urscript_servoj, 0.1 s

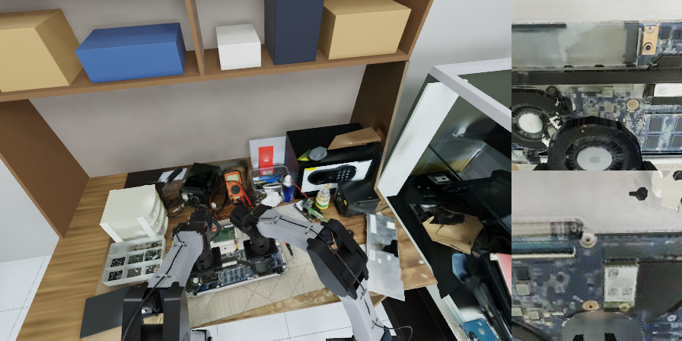R joints 46 122 92 -63 -1 35, 272 54 34, -3 -1 -100, 19 -98 1, 13. L joints -2 82 52 -60 0 -13, 223 225 67, -1 1 -100, 20 -98 -1, 52. Camera -91 56 866, 69 0 -73, -3 -100 -3
servoj([0.8013, 2.1217, 1.6069, -1.0909, -0.0133, 0.6085]) # right
rq_move(218) # right
servoj([-0.0333, 1.4279, 0.9048, -1.0556, -0.0045, -0.2292]) # left
rq_move(110) # left

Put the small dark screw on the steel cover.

servoj([0.8029, 2.1253, 1.5964, -1.0674, -0.0216, 0.5948]) # right
rq_move(220) # right
rq_move(138) # left
